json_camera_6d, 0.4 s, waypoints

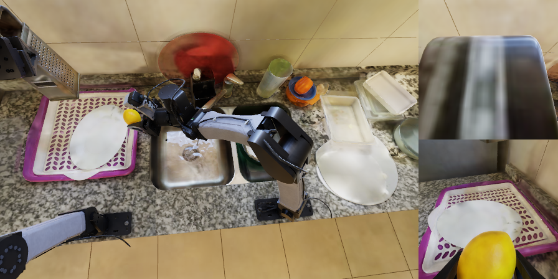R -246 -68 626, -96 2 27, 9 -91 40, 55. L -403 -173 401, -18 -46 87, 98 -14 13, 65. Camera 707, 6 -36 -93
{"right": {"position": [-0.246, -0.068, 0.626], "rotation": [-0.255, -0.409, -0.876, 0.093, -0.913, 0.398], "gripper": 0.055}, "left": {"position": [-0.403, -0.173, 0.401], "rotation": [-0.056, -0.875, -0.480, 0.982, -0.136, 0.133], "gripper": 0.065}}

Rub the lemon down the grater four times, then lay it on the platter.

{"right": {"position": [-0.223, -0.081, 0.579], "rotation": [-0.160, -0.361, -0.919, -0.045, -0.927, 0.372], "gripper": 0.014}, "left": {"position": [-0.398, -0.181, 0.398], "rotation": [-0.051, -0.859, -0.510, 0.986, -0.124, 0.111], "gripper": 0.024}}
